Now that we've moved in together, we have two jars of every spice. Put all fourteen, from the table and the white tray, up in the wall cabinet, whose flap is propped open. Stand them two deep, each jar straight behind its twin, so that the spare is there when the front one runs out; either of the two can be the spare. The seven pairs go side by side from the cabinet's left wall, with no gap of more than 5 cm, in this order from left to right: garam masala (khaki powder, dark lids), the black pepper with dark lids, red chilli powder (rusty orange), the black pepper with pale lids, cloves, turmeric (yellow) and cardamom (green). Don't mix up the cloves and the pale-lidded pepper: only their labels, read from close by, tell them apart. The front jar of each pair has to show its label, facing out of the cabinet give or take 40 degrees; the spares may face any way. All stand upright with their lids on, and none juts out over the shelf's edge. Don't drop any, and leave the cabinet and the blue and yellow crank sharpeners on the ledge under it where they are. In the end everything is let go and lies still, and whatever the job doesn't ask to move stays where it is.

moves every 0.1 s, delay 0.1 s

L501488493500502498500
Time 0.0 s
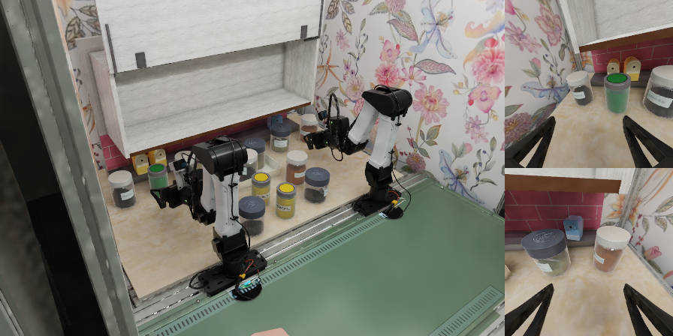C533 R566692611459530586590497543092 L428686508419510558559519579092

L502475485499504496500
L517463478498507493500
L533469477494510488500
L544496486488511484500
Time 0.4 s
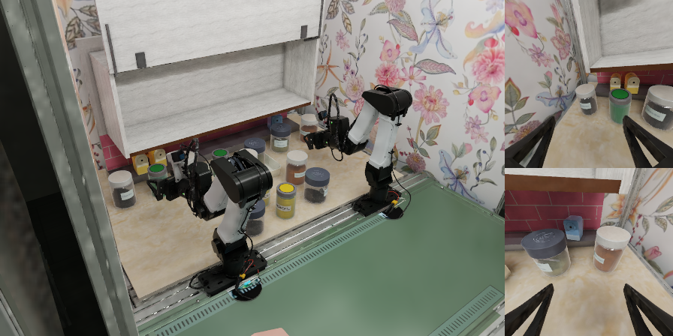C533 R566692611459530586590497543092 L430670502420501560559515579092

L546518494483510481500
L546530496481509481500
L543529492482505484500
L541519489486502488500
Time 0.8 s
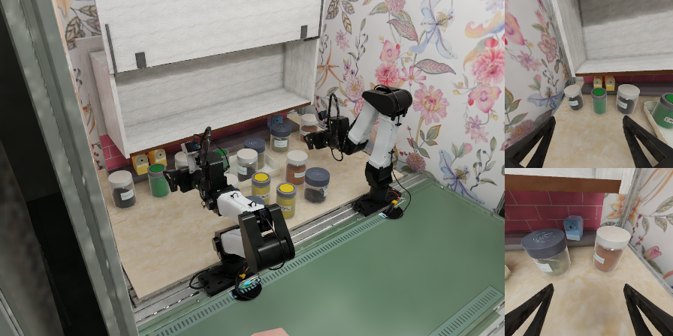C533 R566692611459530586590497543092 L446665502431511571572512568092

L538510488490500491500
L535506486492498493500
L533503484494496494500
L531500483495495495500
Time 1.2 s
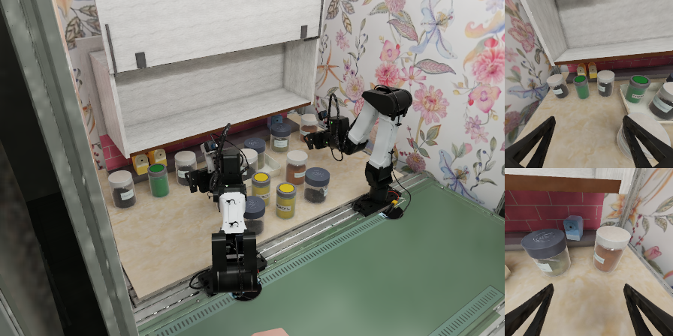C533 R566692611459530586590497543092 L463667503441523577580511558092

L529499483496494496500
L526500484496493497500
L526502484497494498500
L525501485498494499500
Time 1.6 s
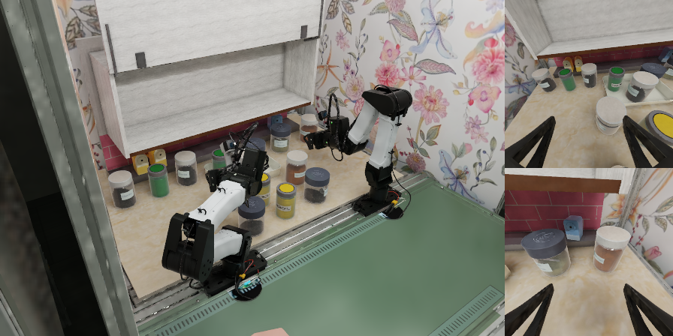C533 R566692611459530586590497543092 L479668502449531580585509552092

L525499485500495499500
L525497487502495499500
L525496488503497499500
L525496489503498499500
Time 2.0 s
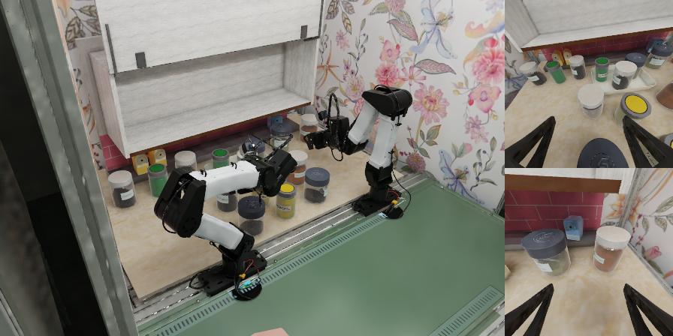C533 R566692611459530586590497543092 L494670501453537580588508547092

L525494490504499499500
L527494492504501499500
L529493494504502500500
L530494496503503500500
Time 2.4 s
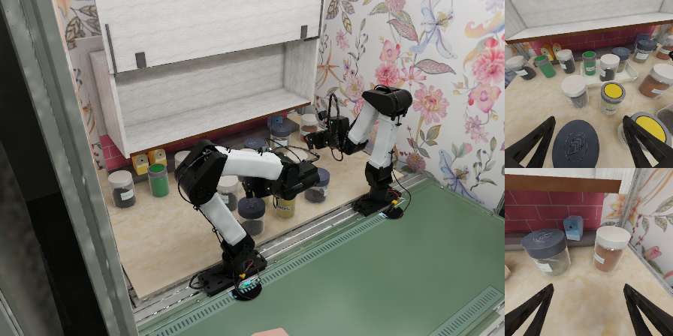C533 R566692611459530586590497543092 L507673499458539582590506543092

L532495498503504501500
L533497498502505501500
L534498499502506502500
L536500500501507502500
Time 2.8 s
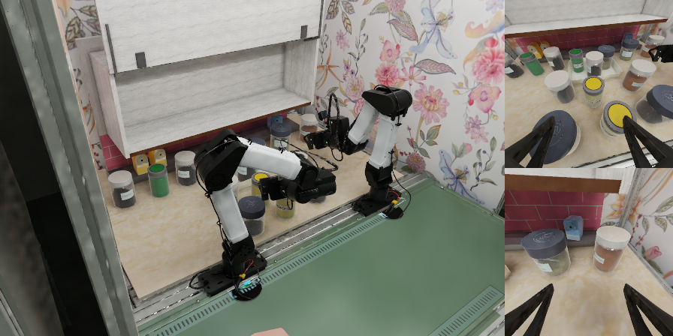C533 R566692611459530586590497543092 L520675499464539585592503538092

L539502501501507501500
L540503502501508501500
L541505503500508501500
L541507504500509502500
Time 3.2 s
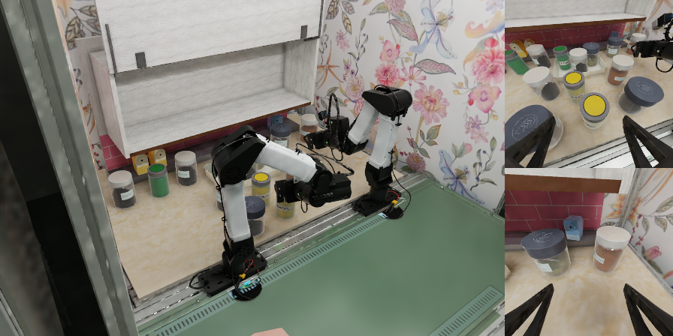C533 R566692611459530586590497543092 L533677500471540587595500531092

L541508505499509502500
L541511507499510502500
L541513508499510502500
L539513508500510502500
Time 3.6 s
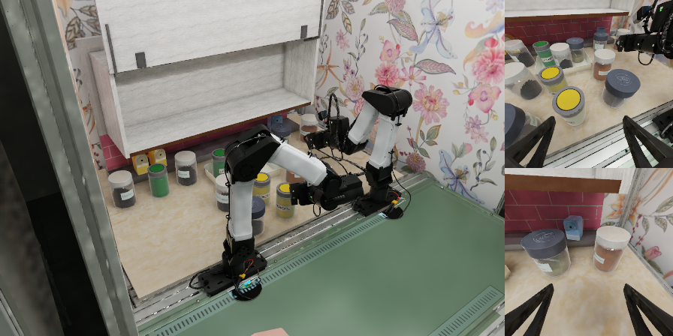C533 R566692611459530586590497543092 L546682502479541589597498523092

L530508506500508503500
L525507507500508503500
L521506507500507502500
L518508508500506503500
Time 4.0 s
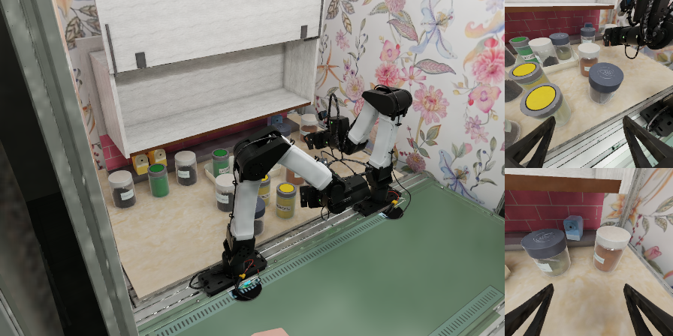C533 R566692611459530586590497543092 L555686505487541590599497515092

L513510506500505504500
L509510506500504505500
L504509505500503505500
L501510505499502506500
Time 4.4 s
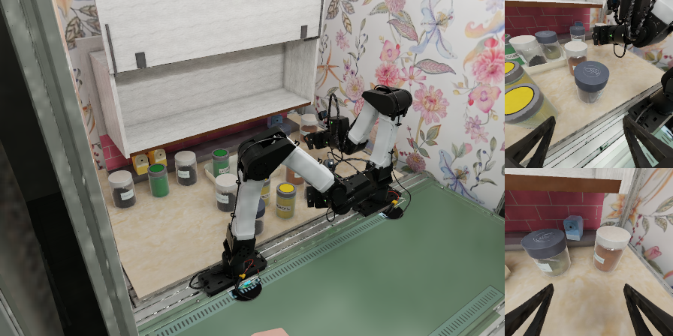C533 R566692611459530586590497543092 L562688506494541591599494509092

L500511504499502506500
L500511504499502506500
L500511504499502506500
L497509503499501506500
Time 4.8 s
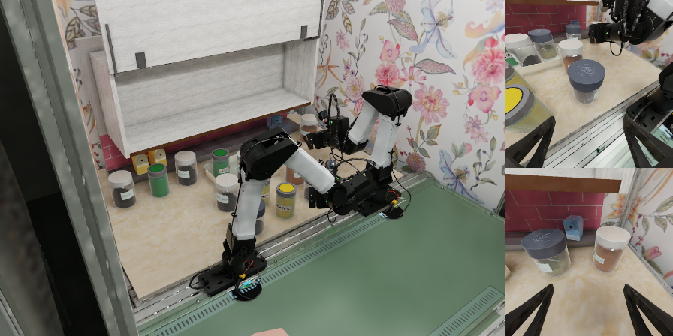C533 R566692611459530586590497543092 L564689507496541591600494507092

L495508502499500507500
L493507501499500507500
L492506501499500507500
L492506501499499507500
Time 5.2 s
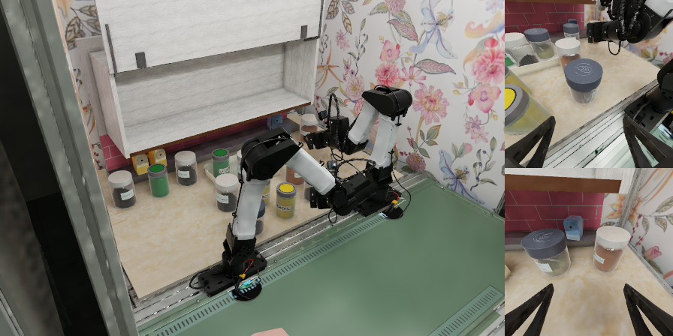C533 R566692611459530586590497543092 L565690508497541591600494506092

L491506500499499507500
L492505500499499506500
L494503500500499504500
L496501500500500503500
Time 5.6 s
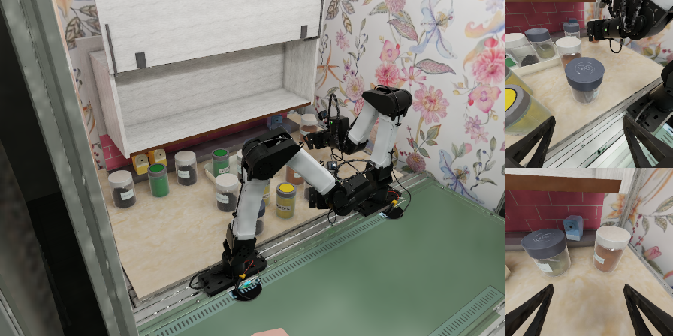C533 R566692611459530586590497543092 L564691508496542591600497506092

L497501500
L498500500
hold
hold
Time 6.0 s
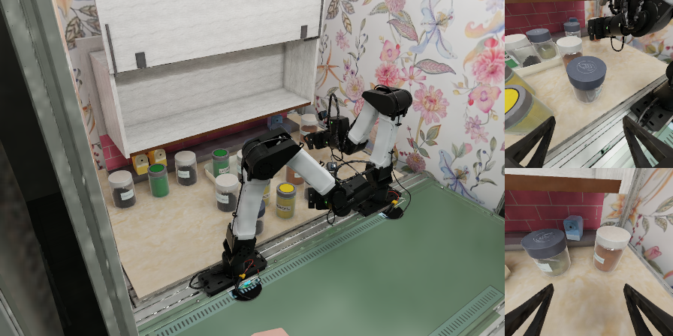C533 R566692611459530586590497543092 L563692508495542590600499506092

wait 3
L498505514
L497511528
L498511525
L503513527
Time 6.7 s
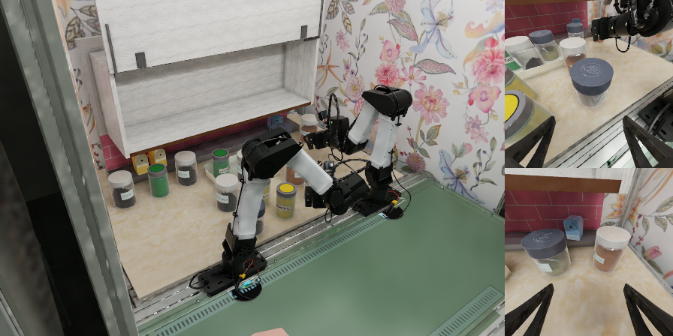C533 R566692611459530586590497543092 L560694513491542591600502509092

L509513529500504497500
L510515536500504496500
L509516542500504496500
L511514540500505496500
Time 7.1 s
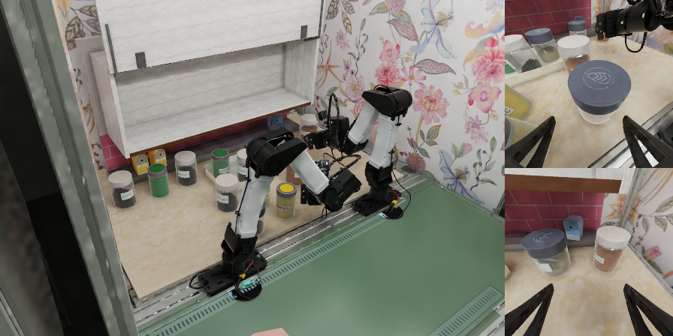C533 R566692611459530586590497543092 L557699523489541590599504511092

L515511537500506495500
L517506531501506495500
L519501526501506494500
L519496517502505494500
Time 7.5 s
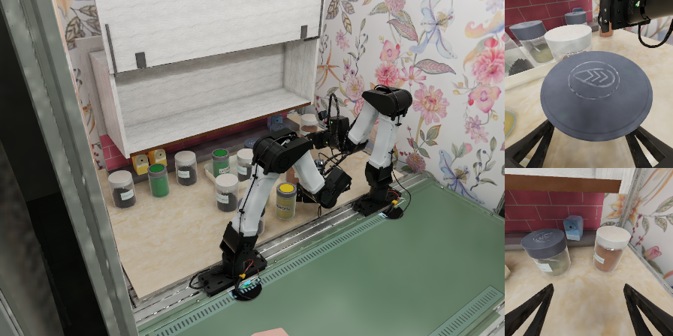C533 R566692611459530586590497543092 L555705533488543590599506510092

L518494510502505494500
L517493506502504494500
L515493505501504494500
L514494504501503494473
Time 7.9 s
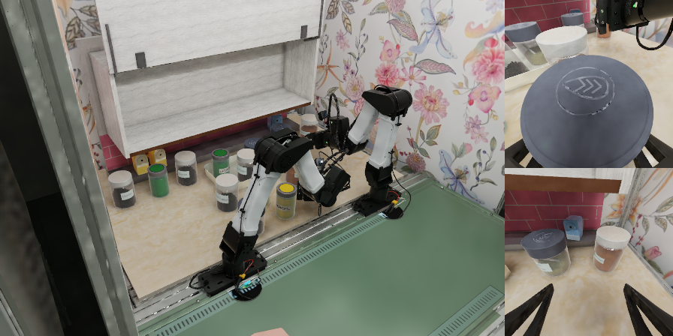C533 R566692611459530586590497543092 L556705536490542590599505509092

L514495504501503494473
L512495504501503495482
L509495503501502496482
L506496502501501497482
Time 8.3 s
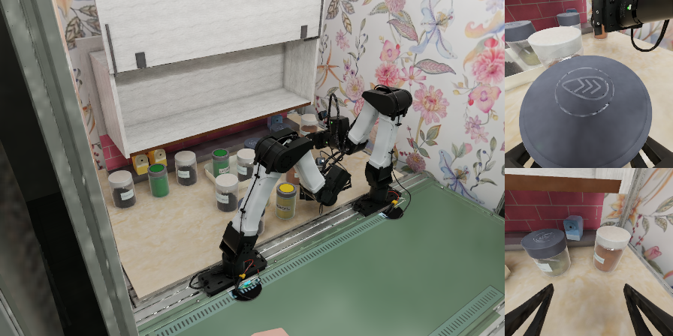C533 R566692611459530586590497543092 L559705536493542590600503506084

L504488497
L504481493
L502468493
L500455494502498498490
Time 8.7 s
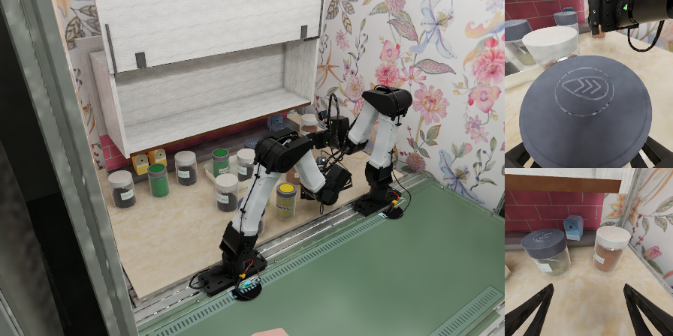C533 R566692611459530586590497543092 L560705536494544590600503505084

R499496495499499500494 L497442498503496497490
R499492491499498500494 L492437501503494497490
R499491491 L491454500502495498490
R497488484498497499500 L480461499501493500490
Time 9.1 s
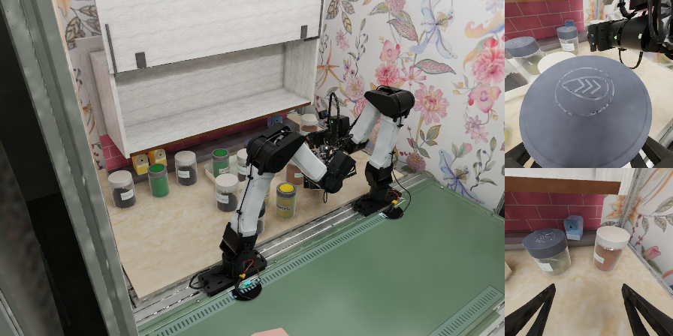C533 R567690611459530586590497544087 L562691537495543590600499505084

R497491476496496498500 L472464497500492502490
R497488470494495497500 L466457499500490502490
R497489464493494497500 L459452501501490500490
R497496460491494495500 L454453500502491500490
